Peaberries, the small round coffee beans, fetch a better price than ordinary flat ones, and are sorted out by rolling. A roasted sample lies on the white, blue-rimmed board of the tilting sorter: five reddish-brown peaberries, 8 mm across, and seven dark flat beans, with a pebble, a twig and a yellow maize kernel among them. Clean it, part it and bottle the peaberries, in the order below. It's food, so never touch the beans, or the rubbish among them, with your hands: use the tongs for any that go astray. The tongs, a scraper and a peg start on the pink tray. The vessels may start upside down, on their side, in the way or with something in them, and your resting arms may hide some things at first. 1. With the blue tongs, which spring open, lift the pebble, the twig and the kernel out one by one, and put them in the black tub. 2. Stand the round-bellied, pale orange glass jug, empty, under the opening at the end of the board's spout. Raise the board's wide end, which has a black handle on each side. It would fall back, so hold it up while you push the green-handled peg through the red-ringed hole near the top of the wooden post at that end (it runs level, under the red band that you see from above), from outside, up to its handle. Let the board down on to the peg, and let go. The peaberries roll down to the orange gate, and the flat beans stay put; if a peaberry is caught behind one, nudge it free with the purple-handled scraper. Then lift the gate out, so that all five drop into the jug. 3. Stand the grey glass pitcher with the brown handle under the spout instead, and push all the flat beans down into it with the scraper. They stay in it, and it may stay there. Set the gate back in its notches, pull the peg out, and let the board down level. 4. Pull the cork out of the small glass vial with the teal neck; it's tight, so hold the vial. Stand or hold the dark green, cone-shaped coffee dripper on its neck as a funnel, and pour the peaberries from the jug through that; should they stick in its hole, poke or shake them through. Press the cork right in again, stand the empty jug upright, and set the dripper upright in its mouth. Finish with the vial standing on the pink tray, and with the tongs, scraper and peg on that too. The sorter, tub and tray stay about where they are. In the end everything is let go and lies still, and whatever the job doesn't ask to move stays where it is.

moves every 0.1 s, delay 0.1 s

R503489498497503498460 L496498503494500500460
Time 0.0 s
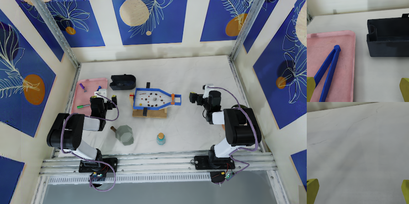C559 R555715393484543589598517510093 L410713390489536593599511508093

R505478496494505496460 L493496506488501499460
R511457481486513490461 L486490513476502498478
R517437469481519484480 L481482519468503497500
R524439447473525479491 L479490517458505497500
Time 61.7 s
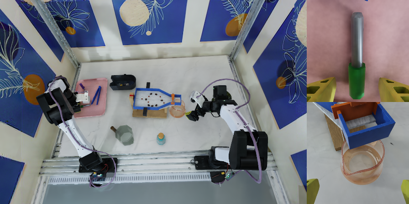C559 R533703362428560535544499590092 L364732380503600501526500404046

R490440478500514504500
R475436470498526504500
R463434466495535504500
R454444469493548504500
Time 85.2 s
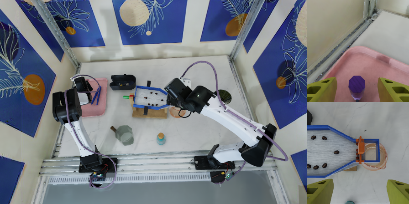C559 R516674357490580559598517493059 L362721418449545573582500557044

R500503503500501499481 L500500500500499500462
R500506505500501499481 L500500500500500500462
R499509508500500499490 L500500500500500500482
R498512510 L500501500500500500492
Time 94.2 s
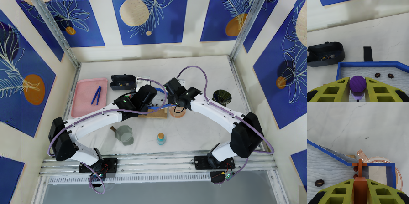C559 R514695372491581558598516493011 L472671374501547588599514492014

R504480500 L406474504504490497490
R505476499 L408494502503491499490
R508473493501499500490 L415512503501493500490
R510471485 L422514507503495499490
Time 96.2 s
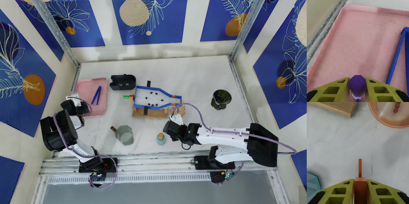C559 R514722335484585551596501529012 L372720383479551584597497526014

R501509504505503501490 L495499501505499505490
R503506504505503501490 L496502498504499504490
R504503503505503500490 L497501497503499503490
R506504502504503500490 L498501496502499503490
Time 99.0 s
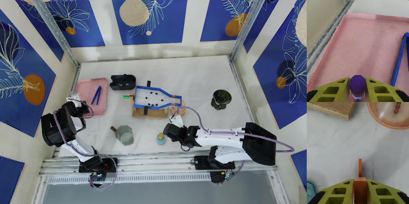C559 R514725336484582556596501527012 L371720384477544587597499526014

R500500499500500500536 L500502499499500500534
R500500499500500500524 L501499501500501500523
L502491507504502501500
L501487509505502501500
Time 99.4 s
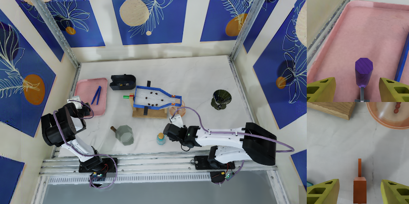C559 R514725336484582556596501527046 L371724381475549583596500528047

L501486509505502501500
L501487509505502501500
L501487509505502501500
R501492497 L502482499505502501500
R502484493 L504478490505502501500
R504468493 L514471474499501498500
R505454495 L525473457492499494500
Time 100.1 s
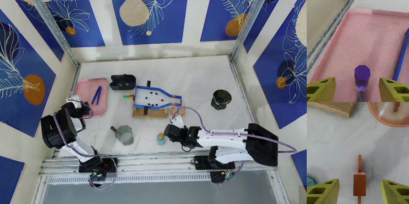C559 R515723335483582555596501528046 L371719381475545586596500528047

R512451506504494502500 L538486453477497486500
R523457513508486502500 L547505453464494478500
R533472518510478500500 L552523454452492471500
R532486518511470498500 L551527449446488470500
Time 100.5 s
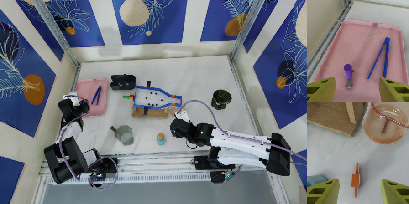C559 R519707338475575561595507531046 L381703375479553582596496527047

R524497515510463497500 L550528440444486471500
R512495516512458500500 L549527435444485472500
R498490518514455505500 L548529431443485473500
R489487520517453510500 L549524430443486474500
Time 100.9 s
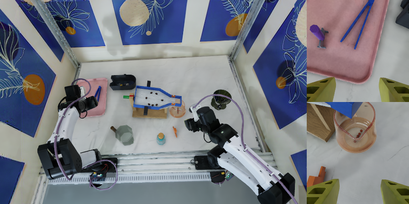C559 R536706346467571562590502544046 L397703368495585552592483536047

R483489522518453513500 L550518431445487475500
R482489525519455515500 L553513433447488475500
R483487527521457517500 L553510434449488476500
R486482530524460519500 L553507436450489476500
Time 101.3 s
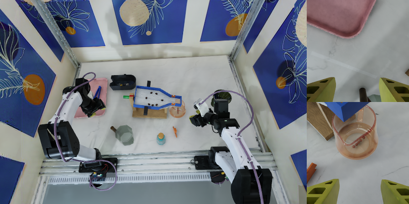C559 R539710353445566551572507569046 L410709358513598511584483552047

R489474531526466518500 L543503444458490480500
R492467531527471517500 L535498452465492484500
R492468521524479513500 L523493462475494490500
R492474512518485511500 L515491469481496494500
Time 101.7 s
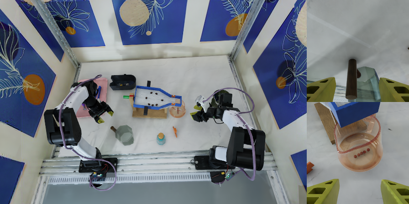C559 R539712361425554539551508586046 L421713350531594483577486562047

R492479504512490509500 L509491473485497496500
R494482504508493508500 L507491474486498497500
R496484505506495507500 L506492475486498498500
R496485505505496507500 L506492475486498498500
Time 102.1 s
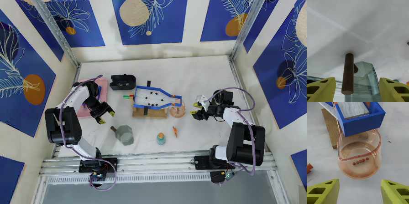C559 R538709362421548538544501590046 L423712348534592481576485564047

R496487504504497507500 L505493476487499498500
R496491501502497506500 L504494479489499498500
R497493501502498504500 L502496482491500499500
R499496501 L501497487493500500500
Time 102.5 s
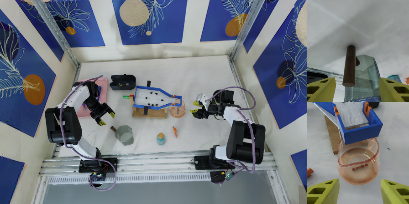C559 R537707363418544537542500591046 L424711345536590475575488565047

R499498500 L500498491495500500500
L500499495
L499499498
hold
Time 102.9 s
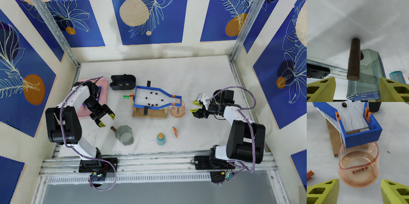C559 R537706363417542537541500591046 L424711342536589471575492566047

hold
hold
hold
R494503501499501500540 L501503500
R487505502499502500540 L502507499499501501500
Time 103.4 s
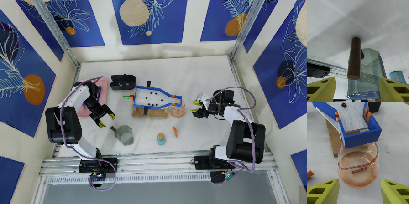C559 R537705363417541538541499591056 L424710342536588470575492566047

R485508503499502500527 L504510497498501501500
R485510502498502499509 L505514496497501502500
R490509506499504498500 L505516495497501502500
R492510507499504498500 L505518495497501502500
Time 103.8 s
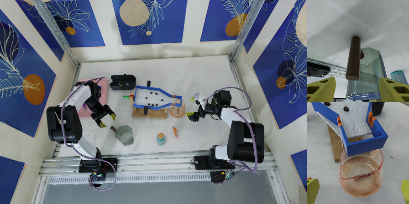C559 R532706364416539537540500592092 L426711341535588468575494565047

R492512506498504498500 L504519496498501503500
R492513506498504497500 L504520497498501503500
R491515506497503497500 L503520497498501503500
R491517505497504497500 L503521497498501503500
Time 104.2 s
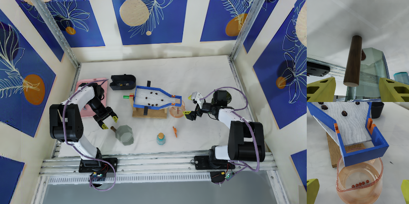C559 R529706366416538538540498592092 L428714340534587463576497565047

R492518506497504497500 L503521497499501503500
R492517506497504497500 L503521496
R492516507498504497500 L502520496
R492516506498504497500 L502520496
